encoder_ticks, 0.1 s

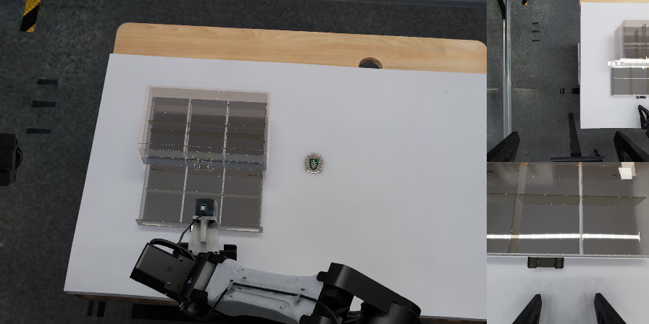R joints 69 118 76 -34 33 64, 234 48 24, 58 -1 -82, 0 -100 1, 53. L joints 12 77 96 -83 7 11, 277 350 297, 45 -2 -89, -2 -100 1, 95. Camera -57 -26 1050, 41 2 -91, 5 -100 0
2834,3392,2916,1655,2423,2781,53,2189,2924,3145,1099,2122,2177,95

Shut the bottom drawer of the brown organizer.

2848,3443,3003,1614,2455,2811,53,2189,2924,3145,1099,2122,2177,95
